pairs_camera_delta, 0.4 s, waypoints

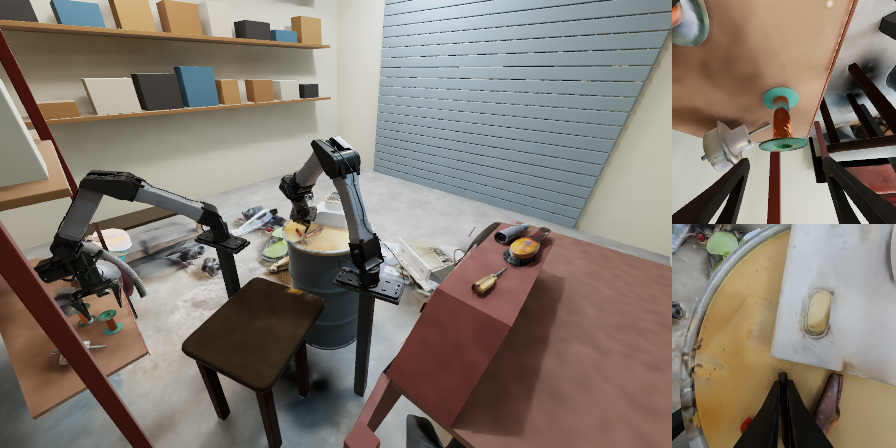R -121 0 1171, 12 53 84, 98 7 -18, 9. L -758 282 900, 35 93 9, 77 -34 54, 80. Camera 592, 0 -87 -49

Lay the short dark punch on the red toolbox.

R: position x=-2 y=-44 z=-24 rotation rx=+0.6 ry=-0.5 rz=+0.9 grip=-9 | L: position x=-4 y=-53 z=-31 rotation rx=-0.2 ry=-0.4 rz=+0.9 grip=+1
